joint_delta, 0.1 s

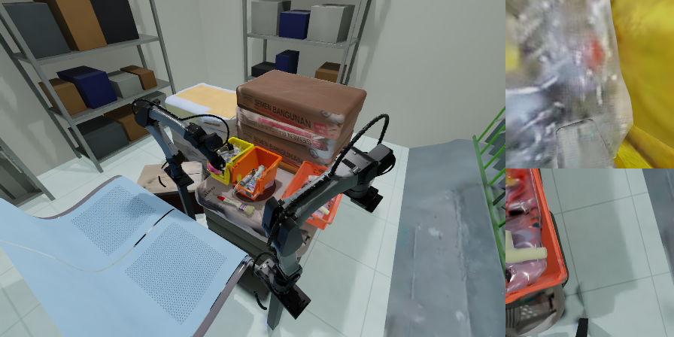R joints -12 77 98 -83 -7 -12, 280 -440 295, 47 2 -88, 3 -100 -1, 92. L joints -59 68 42 -35 -10 -46, 170 170 93, 40 -32 -86, -25 -94 24, 36. Camera -290 -566 841, 50 56 -66, 74 -67 0

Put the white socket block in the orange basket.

R500500500500500500501 L498489536448496497464
